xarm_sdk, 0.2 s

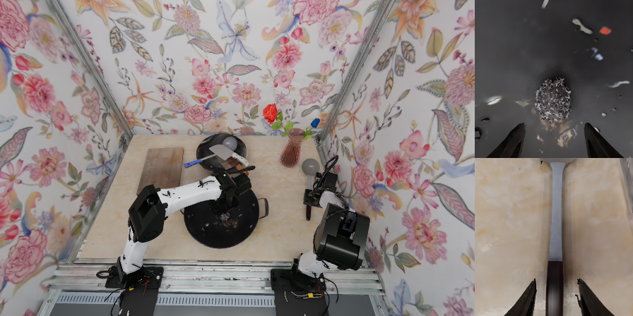R 324 -419 39, 46 -9 -88, -21 -98 -1, 47. L 246 -15 72, 10 8 -99, 60 -80 0, 60. Camera -124 -72 875, 64 0 -77, 1 -100 1
right.set_servo_cartesian([323.8, -419.2, 38.9, -179.5, -27.8, -12.2])
right.set_gripper_position(426)
left.set_servo_cartesian([245.5, -15.3, 72.4, -179.8, -7.5, 36.7])
left.set_gripper_position(546)

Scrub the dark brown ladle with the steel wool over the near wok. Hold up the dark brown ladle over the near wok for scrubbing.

right.set_servo_cartesian([338.0, -422.0, 18.6, -179.9, -28.6, -13.4])
right.set_gripper_position(428)
left.set_servo_cartesian([248.1, -10.6, 47.4, -180.1, -7.7, 28.7])
left.set_gripper_position(549)
